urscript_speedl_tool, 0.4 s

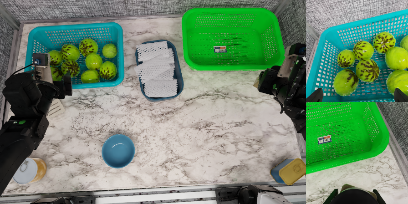R 376 577 255, 18 73 67, 96 1 -26, 44. L -327 592 272, -11 50 86, 98 21 0, 93. Camera 750, 0 96 28, 100 0 0

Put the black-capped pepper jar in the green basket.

speedl(in_tool([0.073, -0.107, 0.050, 0.13, 0.00, -0.14]), a=5) # right
rq_move(255) # right
speedl(in_tool([0.023, 0.000, 0.057, -0.07, -0.26, 0.11]), a=5) # left
rq_move(0) # left
